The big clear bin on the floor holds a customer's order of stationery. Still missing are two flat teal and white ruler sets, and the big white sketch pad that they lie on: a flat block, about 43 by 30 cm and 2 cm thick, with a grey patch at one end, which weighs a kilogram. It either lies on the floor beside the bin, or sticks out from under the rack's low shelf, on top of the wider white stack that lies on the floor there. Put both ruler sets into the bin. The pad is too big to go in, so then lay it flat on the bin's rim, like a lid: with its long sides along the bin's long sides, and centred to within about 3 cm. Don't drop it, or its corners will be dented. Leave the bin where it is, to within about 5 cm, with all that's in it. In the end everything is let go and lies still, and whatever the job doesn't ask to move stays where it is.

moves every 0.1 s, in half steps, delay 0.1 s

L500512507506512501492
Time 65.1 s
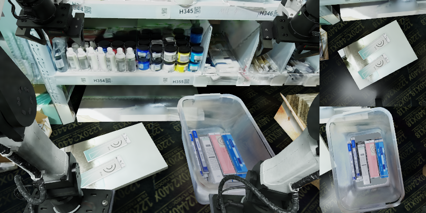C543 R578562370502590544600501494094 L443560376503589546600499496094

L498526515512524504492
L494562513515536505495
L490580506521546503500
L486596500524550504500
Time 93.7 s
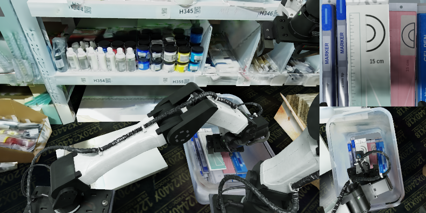C543 R578562370502590544600501494089 L567658376497589546600499509087

L464372499494518502500
L439400505491528501500
L400448506485538502500
L393482513485542498500
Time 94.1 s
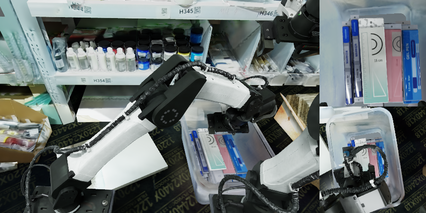C543 R578562370502590544600501494089 L557637377499589545600499502087

L382508511482548497500
L379518508481552496500
R483512506502514503500 L379516503481556493500
R468522513505530508500 L379510503480556491500
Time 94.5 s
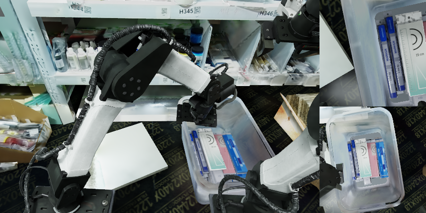C543 R578562370502590544600502493089 L530637380502593536599503487087

R426548514505538516500 L382508504482558490500
R398560515507544519500 L383510503482560490500
R378566513508544521500 L380518498482562490500
R376568517508546521500 L378524494479564489500
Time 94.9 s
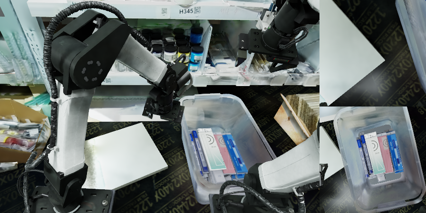C543 R561574369499592539598509483089 L504637383507596526596501470087

R377570519509548522500 L379530491479566489500
R375570520508548523500 L380536490479566489500
R372574522506546525500 L380544481478568488500
R368580527503544524500 L380552474476568489500
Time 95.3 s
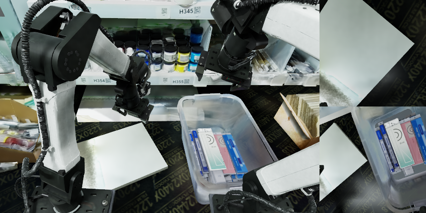C543 R541585368495592538595516472089 L481639387511598518589498455087

R367590525501542523500 L379566465470570490500
R366592520502540525500 L381584457463570490500
R370598518503538524500 L386588458462568489500
R373602516503536524500 L389582466464566485500
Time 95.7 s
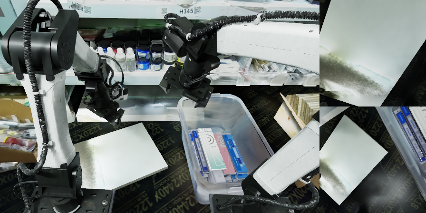C543 R519601368491593535588523459089 L456647388511599505578494437087

R379610515502534522500 L393578468465564482500
R384616512504532521500 L393580466463564483500
R394624508503530519500 L391584462463560483500
R401628504502528518500 L393588458462556484500
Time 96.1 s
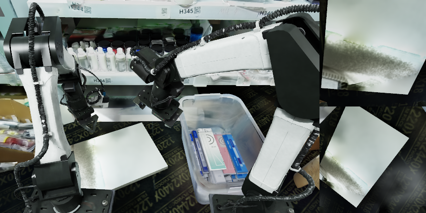C543 R500620367488594533581529448089 L432657391512599491562486423087

R408634501502526518500 L400602466464548485500
R413638498502524515500 L413614470467540485500
R421642495502522515500 L438618473470530483500
R424646496501520513500 L458618475475522483500
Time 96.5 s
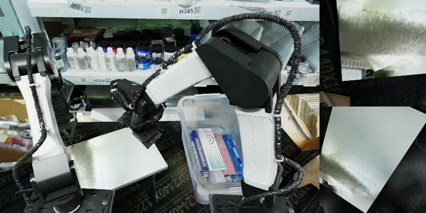C543 R485646364486594530573531439089 L408673395508598481548480415087

R432646501503518512500 L481606474477514482500
R432644505506514513500 L496596472479510482500
R446630508507510512500 L512578466481508481500
R459622507507508507500 L520568461482506483500
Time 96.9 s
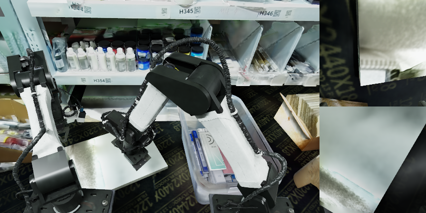C543 R477672362486595528569530435089 L400684399507598480545479413087

R477600508507506503500 L531552455482506483500
R484586508506504501500 L534544453482504483500
R494562506504504500500 L537538450481504481500
R499550503505502497500 L537538450482504483500
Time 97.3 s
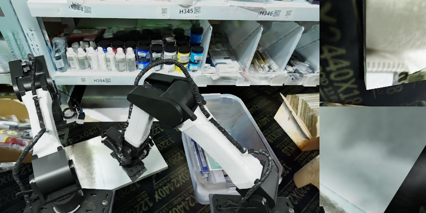C543 R475685362485595528568531434089 L399686400507598480545479413087

R503532501 L536538449482504483500
R504522502 L538538448481504481500
R504514502 L536534452482504483500
R504514502 L528522466489502486500
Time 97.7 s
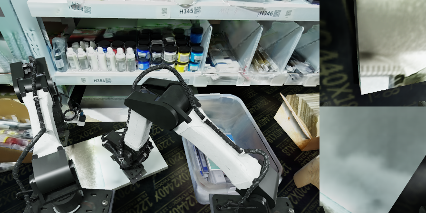C543 R475689362484595529568531434089 L401690395510596473542471414087

R506514501504502495500 L516506488496500490500
R507514500504502495500 L508496502
R506512498 L505496504
R506508498 L503496505
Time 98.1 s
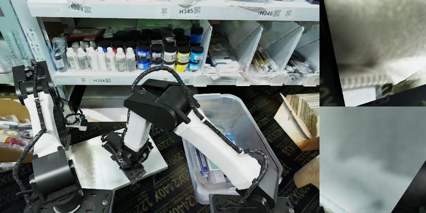C543 R475690362486594530568531434089 L403691393513595471541468414087

L500496504
L499496503
L498496504
L498496504
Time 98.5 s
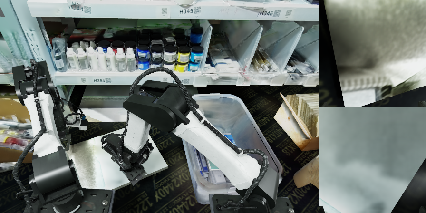C543 R476690362487594531568531434089 L404691393514595471541468415087

L497496502
L497496502
L498496504
L498496504
L498496504
L498496504
L499498503
L499496503
L499498503
L499498503
L499498503
L499498503
hold
R493514493498502501500 L493510504501504502500
R489526486498504501500 L490524506
R489542486 L490540506
R493548488 L493560500
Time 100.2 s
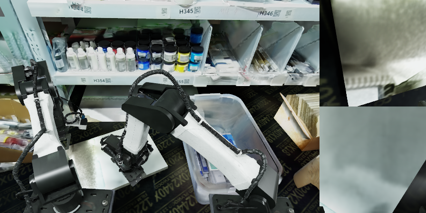C543 R475694360487595530567531433089 L402691397513596474541471414087

R495548496 L504578481493504497500
R497544502 L509586473491504496500
R491532508 L508572471493504497500
R488524515 L507558474496504500500
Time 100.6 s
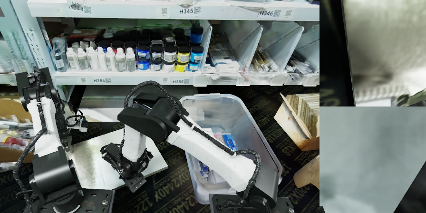C543 R475702359488595529567529432089 L402698396513595473541470414087

R468498539510502508500 L519544448488504496500
R452478563516504514500 L533544418480504491500
R443456578524502520500 L561536395470500486500
R446442586529500524500 L579524393464494485500
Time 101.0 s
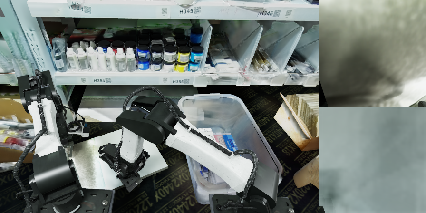C543 R470703362485594532566534433089 L405703391515594470540467415087

R458446583528492522500 L578510380462484481500
R462444586529486524500 L572506367460476478500
R466442592532480525500 L573504345460466473500
R469438600533476526500 L576500329456458468500
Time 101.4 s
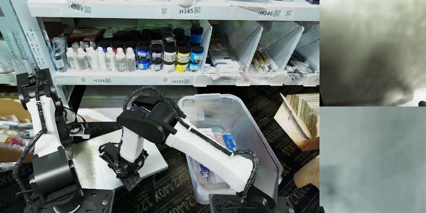C543 R471703362482594530571533438089 L406703390514596475547471416088

R464432608536474527500 L581496317454452465500
R454424614538470530500 L581494321455450467500
R446422617539468532500 L590492335459450465500
R442420617540466534500 L598488348463452464500
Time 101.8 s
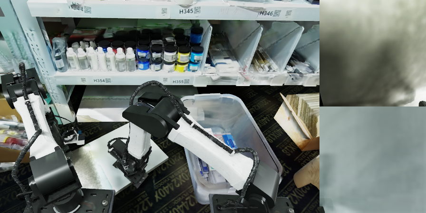C543 R476704366480594528577533446089 L405704376523594476562466429088

R433420615539464535500 L601488363469452465500
R424418612538460538500 L601488375473452465500
R414418607535456540500 L600486385476452466500
R405418605535454540500 L601486394479450466500
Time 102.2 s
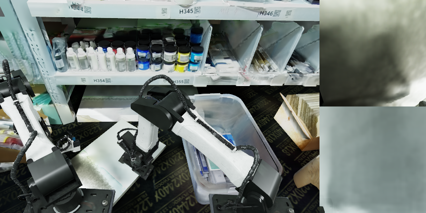C543 R481704373477593527585533459089 L409703363534592481575461447088

R399418606533454541500 L603484397479450466500
R395418611534454542500 L606484402480450468500
R390420610531452542500 L606482414483450466500
R390422603528450541500 L607482423487448468500
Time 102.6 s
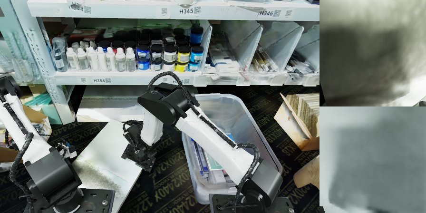C543 R481704381472592526589535472089 L413703353541591489584458466089

R394426614525450539500 L606480436490448469500
R400428627522450538500 L606480443491448468500
R410440609515454535500 L594484457496452472500
R421450581511456529500 L577488475502456480500
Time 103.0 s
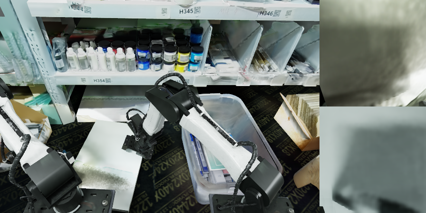C543 R477702397464590524591540487089 L420702346546589499588454487089

R442468546506460520500 L555492489504462488500
R452480525501464513500 L539494499507466493500
R460482523501470513500 L531496500507472496500
R469486522501476513500 L525496503508476497500
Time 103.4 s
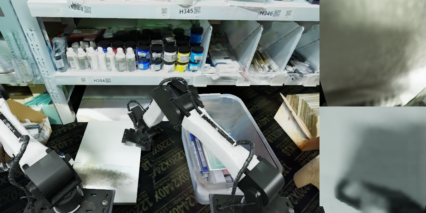C543 R476703401463591519592539495089 L422702346544589507590456497089

R470484519502480515500 L524496501506482494500
R468482520503484517500 L525496498505486492500
R466480517505486518500 L525494498504490491500
R466480517507488519500 L527494497504492491500
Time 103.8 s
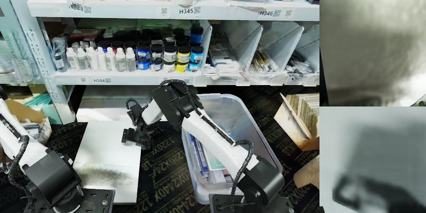C543 R476704401464592514593536499089 L422702347542590512591458503089

R466480517507488519500 L527494497504494491500
R466480517507488519500 L527494497504494491500
R466480517507488519500 L526494496501496490500
R466480517507490519500 L526494496501498490500
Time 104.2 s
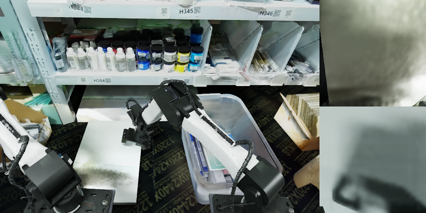C543 R476704401464592514593536500089 L422702347541590514591458504089

R466480517507490519500 L526494496501498490500
R466480517507490519500 L523494495501498490500
R466480517507490519500 L522494493498500489500
R466480517507490519500 L522494493498500489500
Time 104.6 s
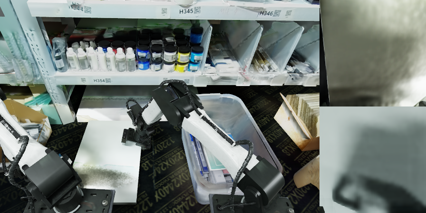C543 R476704401464592514593536500089 L422702347541590515591458505089

R467480519507490519500 L522496493498500489500
R486480511507494519500 L515490502497500488500
R504478502507498519500 L508486509494502487500
R516480495506500517500 L492482543497500488500
R525480491504502514500 L474480575498500489500
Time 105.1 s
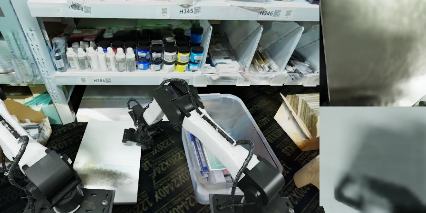C543 R476703401460590517591541501089 L422702347544589514589455507089

R520484490501502509500 L472482612503500493500
R516486488497502507500 L471484634507498496500
R511488488496502505500 L469490642507498500500
R510490486496502505500 L468494643508496502500
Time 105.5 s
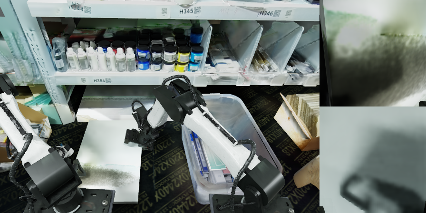C543 R477703401456587520589545503089 L422699363551585514585448505089

R509490485494502506500 L466504642508496505500
R507492484493502504500 L468514636505496508500
R505492482492502505500 L473526614503496512500
R503492479492502505500 L475528599504498514500
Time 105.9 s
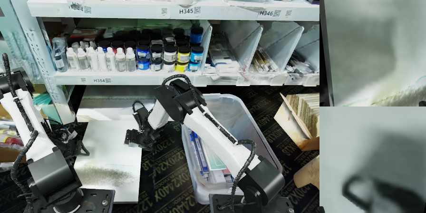C543 R477703401455587522589546503089 L422697384554582518583444504089

R503494479493502507500 L479528579505498516500
R502494477492502505500 L482526573507500515500
R502494477492502505500 L482524561508502516500
R502494477490502504500 L483522556510506515500
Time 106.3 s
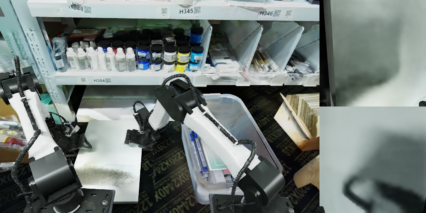C543 R477702401454586523588547503089 L422699391553583518583445507089

R504494481490502504500 L482520547511506514500
R506496480490502504500 L482520542511506514500
R506496480490500504500 L481518538511506514500
R504496481489500502500 L483518537512506516500
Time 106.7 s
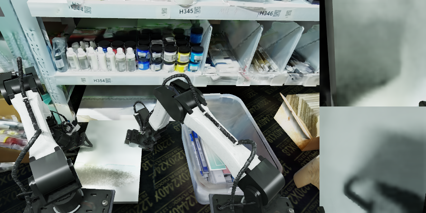C543 R477702401453585524588547502089 L422699392553583518583445507089

R506496480489500502500 L483518537512506516500
R504496481489500502500 L483518537512506516500
R504496481489500502500 L482518535511506514500
R504496481489500502500 L483514530510504512500
